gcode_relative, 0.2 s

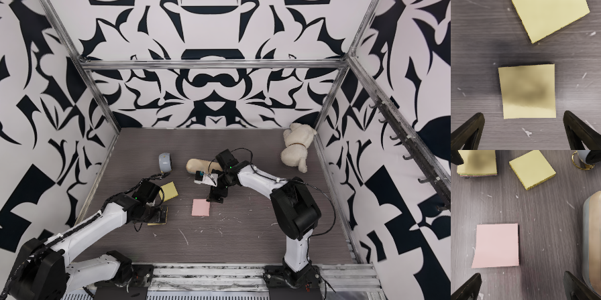R 311 7 88, 6 60 -80, 100 -6 3, 89. L 208 238 55, 26 3 -97, 2 -100 -3, 89. Camera -118 -66 901, 62 1 -78, 1 -100 0

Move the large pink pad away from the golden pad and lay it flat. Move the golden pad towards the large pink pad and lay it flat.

T1 G91 G1 X-16.4 Y12.7 Z1.4 A-4.9 B0.6 C1.2 S89.8
T2 G91 G1 X0.8 Y-0.6 Z1.2 A-0.1 B-0.1 C-0.2 S89.8
